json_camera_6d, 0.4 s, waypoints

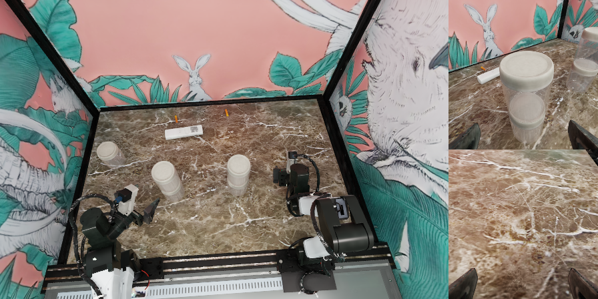R 265 75 1043, 2 -44 90, 100 -7 -6, 91. L -262 150 837, 51 -61 61, 86 45 -26, 91. Camera 992, -2 -49 -87
{"right": {"position": [0.265, 0.075, 1.043], "rotation": [-0.088, -0.896, -0.435, 0.996, -0.068, -0.060], "gripper": 0.091}, "left": {"position": [-0.262, 0.150, 0.837], "rotation": [0.113, -0.659, -0.744, 0.855, 0.446, -0.264], "gripper": 0.091}}

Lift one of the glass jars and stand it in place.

{"right": {"position": [0.226, 0.027, 0.931], "rotation": [-0.247, -0.794, -0.555, 0.938, -0.340, 0.068], "gripper": 0.091}, "left": {"position": [-0.225, 0.117, 0.874], "rotation": [0.111, -0.659, -0.744, 0.853, 0.447, -0.269], "gripper": 0.091}}
